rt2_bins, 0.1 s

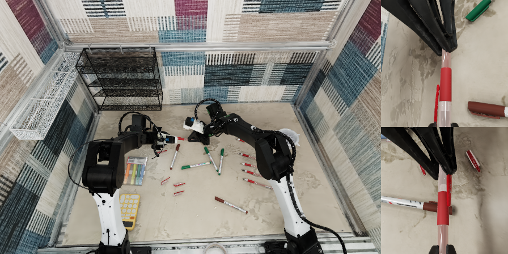R 467 48 73, 6 78 -62, 100 -10 -2, 8. L 472 138 77, 34 -77 -54, -78 9 -63, 12. Camera -113 56 880, 63 -1 -78, -3 -100 -1

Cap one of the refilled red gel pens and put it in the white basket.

0 128 128 128 128 128 128 255 128 128 128 128 128 128 255
